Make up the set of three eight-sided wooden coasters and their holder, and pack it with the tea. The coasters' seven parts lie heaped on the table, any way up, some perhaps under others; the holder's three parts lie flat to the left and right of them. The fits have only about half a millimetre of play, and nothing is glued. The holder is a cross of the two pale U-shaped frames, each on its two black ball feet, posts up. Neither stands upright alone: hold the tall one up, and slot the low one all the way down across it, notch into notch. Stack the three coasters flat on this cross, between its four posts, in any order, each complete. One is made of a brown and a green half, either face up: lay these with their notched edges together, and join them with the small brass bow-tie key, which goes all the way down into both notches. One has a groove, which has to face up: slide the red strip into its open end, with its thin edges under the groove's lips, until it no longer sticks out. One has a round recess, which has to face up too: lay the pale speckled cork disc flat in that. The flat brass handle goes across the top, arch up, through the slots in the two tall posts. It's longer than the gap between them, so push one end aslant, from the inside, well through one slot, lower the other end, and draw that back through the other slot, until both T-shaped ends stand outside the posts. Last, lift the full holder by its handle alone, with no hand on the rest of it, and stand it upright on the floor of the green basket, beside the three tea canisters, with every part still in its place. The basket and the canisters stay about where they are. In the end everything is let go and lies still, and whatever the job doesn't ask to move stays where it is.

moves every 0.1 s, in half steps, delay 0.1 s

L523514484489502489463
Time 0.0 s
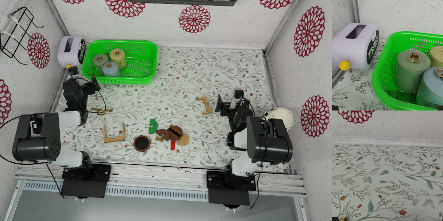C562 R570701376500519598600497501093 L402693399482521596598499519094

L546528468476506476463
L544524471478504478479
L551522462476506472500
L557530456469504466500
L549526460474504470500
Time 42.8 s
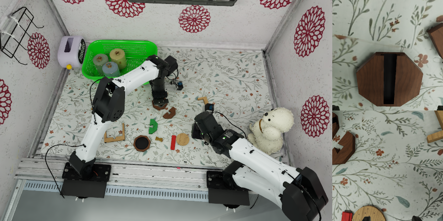C562 R529709338480581556597525497038 L488719384500600501520502402093

R468510442485522483500 L500506498
R466510442487520481500 L500506500
R468508446492520479500 L500506500
R468506448498520476500 L500504500
R470506448500518476500 L500504500
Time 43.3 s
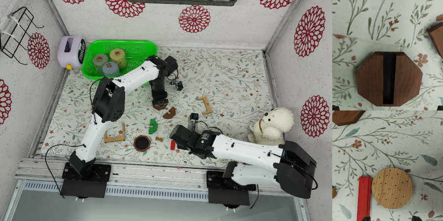C562 R516712325490588547599515494038 L488720384499600501520501402093

R489502467504518480500
R496500476505516482500
R499498482507514483500
R493498483507510483500
R493496483507508483500
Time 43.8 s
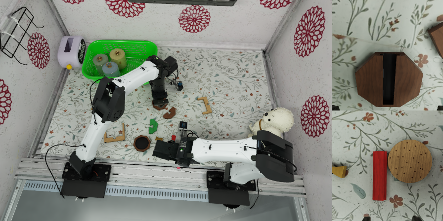C562 R507714318497589546599508490038 L488720384500600501521501402093

R499496490507506485500
R504494494507506485500
R508496495507504485500
R508494495507504485500
R508496495507504485500
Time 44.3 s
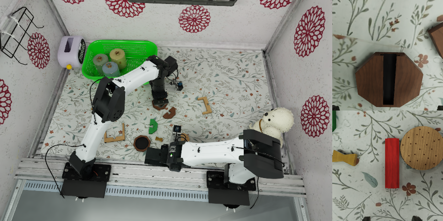C562 R503714315499589546599506489038 L488720384500600501521501402093

R508494497507502485500
R512494499507502485500
R516494503507502485500
R520494504509502487500
R521494506509502487500
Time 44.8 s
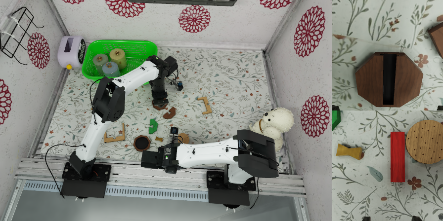C562 R501714313500589546599505489038 L488720384500600501521501402093

R521494506507502487500
R521494506507502487500
R519496507505502490500
R514496505505502492500
R508498501
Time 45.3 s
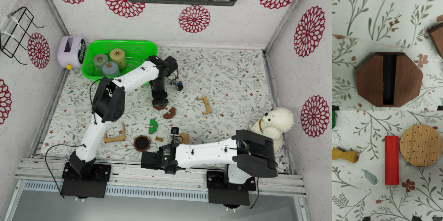C562 R503714314505587548599501488038 L488720384500600501521501402093

hold
hold
hold
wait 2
R496518522500498504500
R493530541
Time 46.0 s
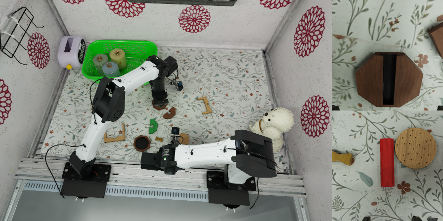C562 R504714314506587549599500488038 L488720384500600501521501402093

R493534541500498506500
R501542538
R502540528500494500500
R504538526
R503528518
